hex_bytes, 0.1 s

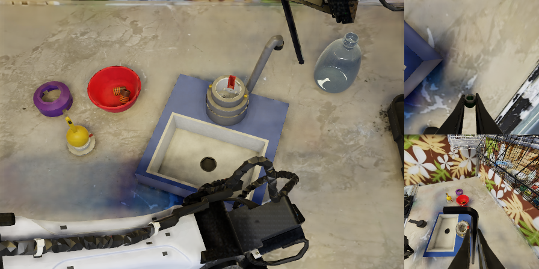R 123 382 439, -83 47 29, 32 -1 95, 11. L 64 663 130, 22 97 10, 46 -2 -89, 18. Camera 696, 0 88 48, 100 0 0

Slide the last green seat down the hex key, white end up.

800800800800800800FFF7F67FF823800800800D6B
